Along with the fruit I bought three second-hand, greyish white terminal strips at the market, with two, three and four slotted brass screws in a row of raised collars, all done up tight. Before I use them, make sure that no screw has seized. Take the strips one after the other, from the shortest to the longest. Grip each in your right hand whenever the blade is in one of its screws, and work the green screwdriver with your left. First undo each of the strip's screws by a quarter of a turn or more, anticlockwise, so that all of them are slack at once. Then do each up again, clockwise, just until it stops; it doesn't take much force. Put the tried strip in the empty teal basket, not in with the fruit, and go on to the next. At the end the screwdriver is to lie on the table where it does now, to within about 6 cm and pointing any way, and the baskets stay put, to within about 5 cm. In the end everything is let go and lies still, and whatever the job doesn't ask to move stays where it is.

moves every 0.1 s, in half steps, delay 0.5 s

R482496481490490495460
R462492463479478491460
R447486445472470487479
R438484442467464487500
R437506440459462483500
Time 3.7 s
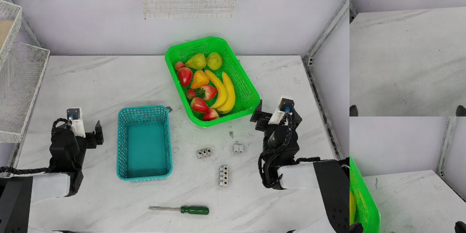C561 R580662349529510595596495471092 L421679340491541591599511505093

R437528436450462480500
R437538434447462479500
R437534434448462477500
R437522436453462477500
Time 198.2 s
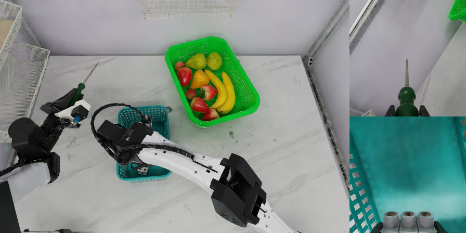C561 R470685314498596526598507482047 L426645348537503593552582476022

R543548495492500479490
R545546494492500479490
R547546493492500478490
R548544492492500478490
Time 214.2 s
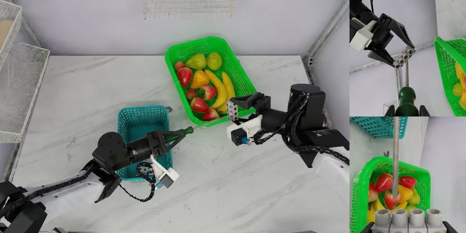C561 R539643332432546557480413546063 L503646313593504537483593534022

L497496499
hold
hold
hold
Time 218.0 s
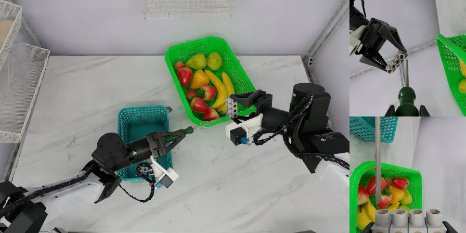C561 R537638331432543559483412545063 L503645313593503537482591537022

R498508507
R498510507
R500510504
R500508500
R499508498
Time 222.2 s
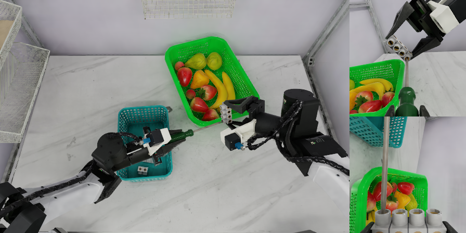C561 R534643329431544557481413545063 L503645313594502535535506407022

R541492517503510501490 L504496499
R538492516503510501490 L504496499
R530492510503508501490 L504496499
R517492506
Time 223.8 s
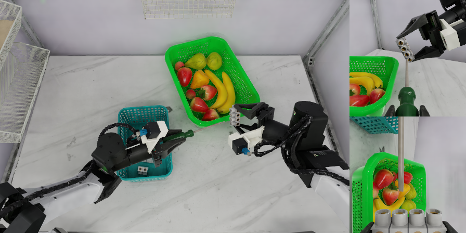C561 R541648328433535566489408537063 L503645313594502535535509407022

R508446503565502520490
R507438502555502516490
R506436500544502509490
R506438500534502504490
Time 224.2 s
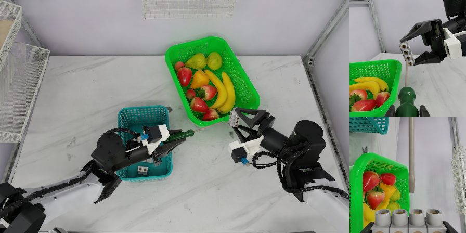C561 R541650328431514571498401517063 L503645313594501535534516407022

R507460502520502503490
R508478505511504502490
R509486507507504502490
R507492506504504500490
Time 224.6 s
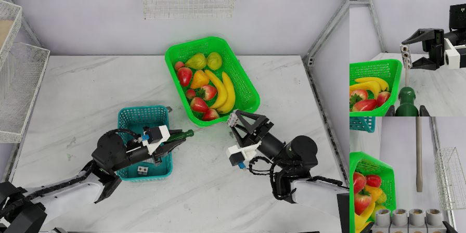C561 R541650329430497571505400500063 L503645313594502535534516407022

R505498507
R505500507
R503502507
R502500506
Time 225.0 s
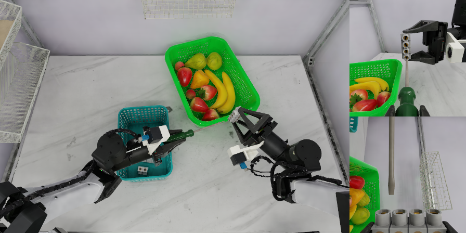C561 R541644328429488570507401490063 L503645313594502535534516407022

R502498506
R501496504
R501496504
hold
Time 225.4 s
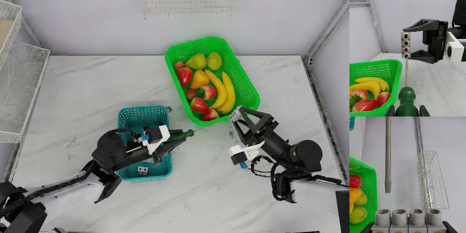C561 R541644328430487570507401489063 L504645313594502535534516407022

hold
hold
hold
hold
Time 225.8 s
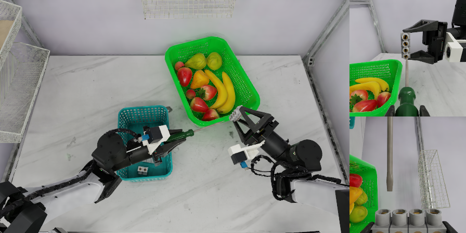C561 R542644329430487571507401489063 L504645313594501535534516407022

R492506497
R489508493
R484512491
R481514488
R482516487
R484518487
R485520484
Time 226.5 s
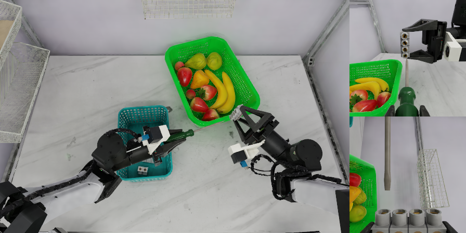C561 R542643329431487571507401488063 L504645313594501535534516407022

R487518483
R490514485
R495510487
R493510488
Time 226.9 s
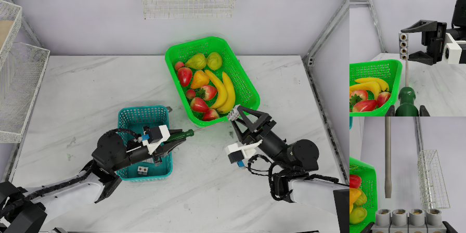C561 R540644329431487571507401489063 L504645313594501535534516407022

R493510488
R493512488
R494510489
R497504493
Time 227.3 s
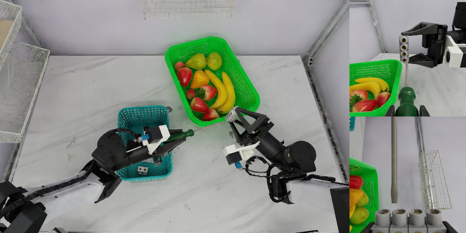C561 R539645329432487572507401489063 L504645313594501535534516407022

R499500496
hold
hold
hold
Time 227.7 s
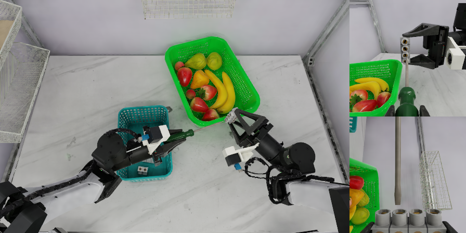C561 R539646328431487571507401489063 L504645313594501535534516407022

hold
hold
R495500498
R489500493500496500490
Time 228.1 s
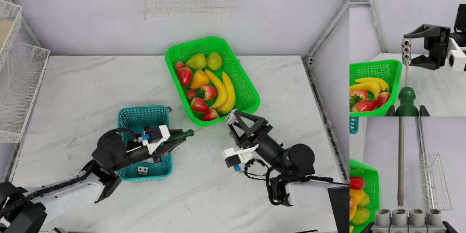C561 R538646327431487571507401488063 L504645313594501535534516407022

R485500493500494500490
R485500493
R487500494500496500490
R492500497
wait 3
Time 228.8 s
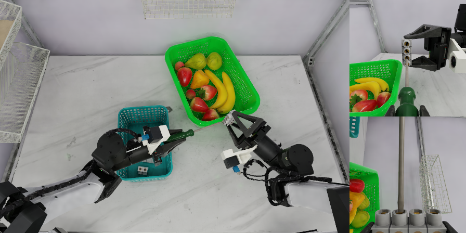C561 R536646326429487570507401489063 L504645313594501535534516407022

R500500496 L500500500455500483490
R502498493 L500500500410500466490
R503496490 L500500500375500451490
R503492490 L500500500357500443490
R503490490 L500498500347500440490
R503488490 L500500500342500438490
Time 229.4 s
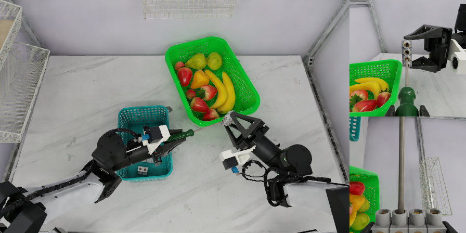C561 R536646326429487569507401489063 L504645313594501535534512407022

R502490493 L500500500340500438490
R502492493 L500500500337500437490
R500492496 L498502501337500437490
R499492498 L500502500337500437490
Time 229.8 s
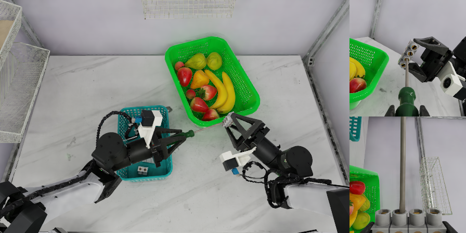C561 R536646325429487570507401488063 L503645313594500535532457416022

R499494498 L500502500373500452490
L500502500407500464490
R499500503 L499502503445498480490
R501500502 L499502503468498489490
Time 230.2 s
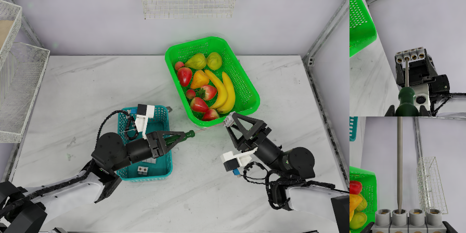C561 R536644324430486570507401487063 L503644313593500537507402482022

R517500511496502500490 L499502503483498496490
R530500517496508500490 L499500503493498498490
R537500518498510501490 L497500503
R537496520498512501490 L497500503
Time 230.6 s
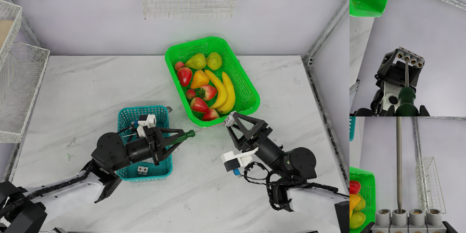C561 R536643324430486570507401487063 L503644313593500537487407534022

R526494514501508502490 L499500503
R514494510
R509490507
R507490506
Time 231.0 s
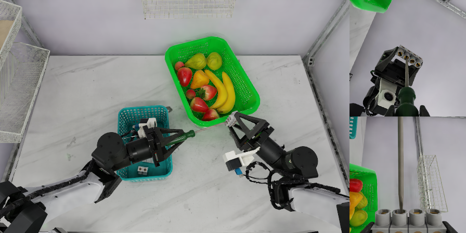C561 R539644325431488572506401489063 L503645313593501537485410540022

R507490506
R505492509493502498490 L498500501542500516490
R505492509485502495490 L498500501585500534490
R503494507478502491490 L500500500623500548490
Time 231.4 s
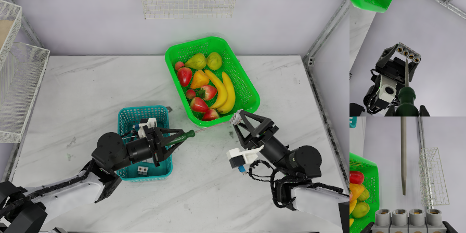C561 R542644326433488573506401489063 L503645313593501537485410540022

R501504508470502488490 L500500500641500556490
R500524511463502486490 L500500500651500561490
R500536511458502486490 L500500500656500561490
R499540509456500485490 L500500500660500562490
R500536504458500484490 L500498500661500563490
R500530504460502485490 L500498500663500563490
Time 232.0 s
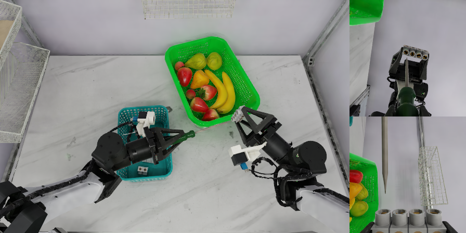C561 R542639327433492574504400493063 L503645313593500536501400497022

R500528500460502485490 L500498500663500563490
R500528500460502485490 L498498501663500563490
R500526500462502484490 L500498500663500563490
R499524496464500484490 L500498500663500563490
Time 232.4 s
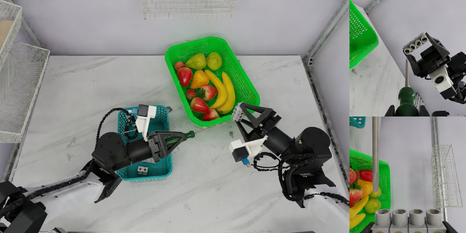C561 R542641328433507574499400508063 L504645313594501535523424439022

R496526495462498484490 L500498500663500563490
R496528495462498484490 L498498501663500563490
R496530495460498485490 L500498500660500562490
R495530493460500485490 L500498500660500562490
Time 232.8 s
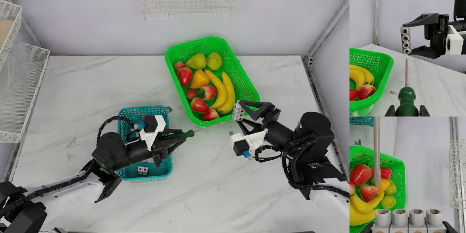C561 R543641330436525573492404526063 L504645313594502534534506406022

R497528493459500483490 L499498498660500562490
R496528491461498483490 L500498500660500562490
R498528490462498484490 L500498500660500562490
R499528485470498488490 L500498500615500544490
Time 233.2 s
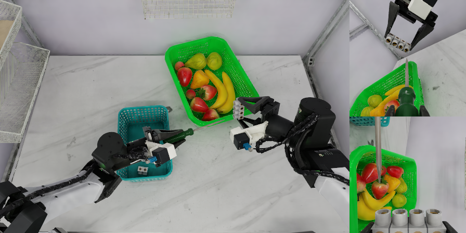C561 R543641331437537568487408538063 L504645313594503535523570432022

R498526484478498491490 L500498500573500528490
R497522482485498495490 L500498500537500514490
R495516487490496495490 L500498500520500507490
R495510491494496496490 L500498500510500503490
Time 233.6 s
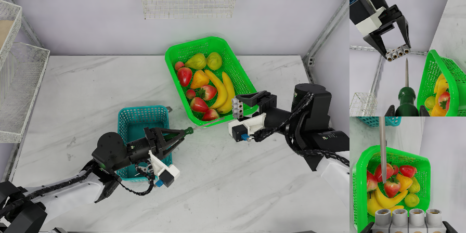C561 R542641332440551562482416552063 L503645313593504535496600501022

R493508494495496498490
R496506495
R497504497
hold
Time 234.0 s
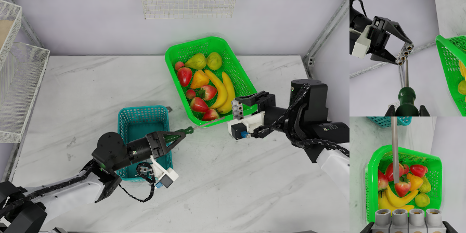C561 R543644331442558557480422559063 L503645313593504536482591537022

hold
hold
hold
hold
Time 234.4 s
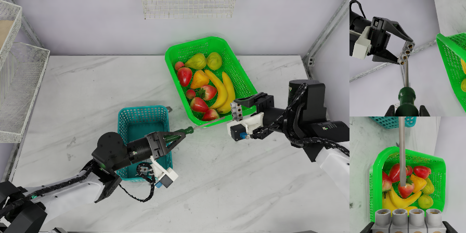C561 R542645330442561555478424561063 L503645313593504536481589541022

R494502496
R488504492
R487506488
R489510487
R494510489
R493510488
R493508488503506501490
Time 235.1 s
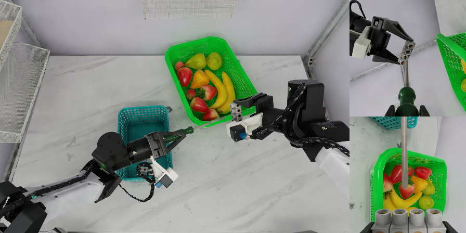C561 R541645330442561554477424561063 L503645313593503536481589541022

R496506489503506501490
R500504494503506501490
R504502499501506504490
R504504499501506504490
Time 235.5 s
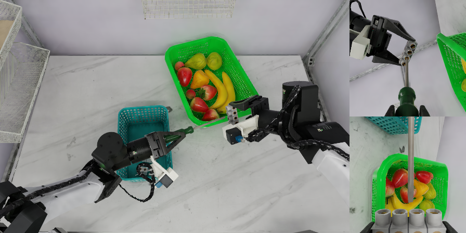C561 R539646328441562553476425561063 L503645313593503536481590540022

R503504497
R503504497
hold
hold
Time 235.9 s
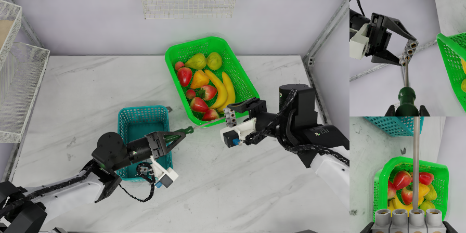C561 R538646327442562553475424561063 L503645313593503536481590540022

hold
hold
hold
hold
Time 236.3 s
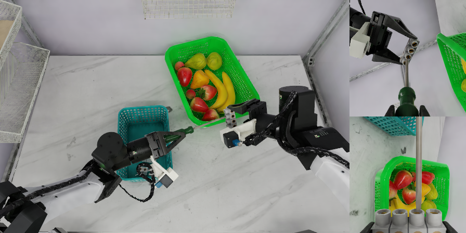C561 R538647327442561554477424561063 L503645313593503536481590540022

R505492492
R509482484
R507482485
R504490488
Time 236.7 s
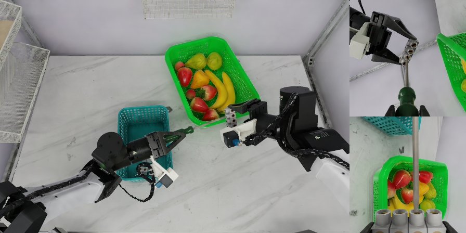C561 R538647327442560555478424561063 L503645313593503536481590540022

R500504496
R499510503
R497514508
R497516510
R498514511
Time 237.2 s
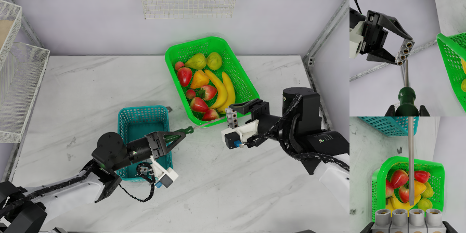C561 R538644326442559556479422559063 L503645313593503536481590540022

R499510509
R500506506
R500506506
R500506506
R500506506
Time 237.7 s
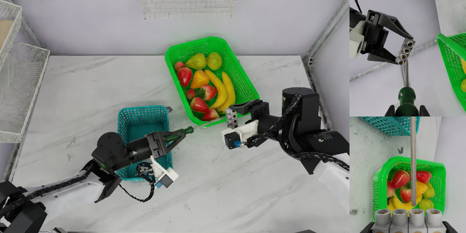C561 R538645326442560556478423560063 L503645313593503536481590540022

R500506506
R500502504
hold
R499494503
R500494500
R500494500
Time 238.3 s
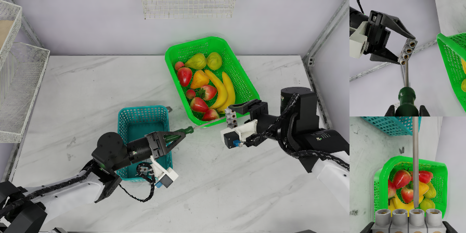C561 R538647326442561555478424561063 L503645313593503536481590540022

R498494501
R498494501
R498494501
R501496502
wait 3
R492498497500498500490
R487498494500496500490
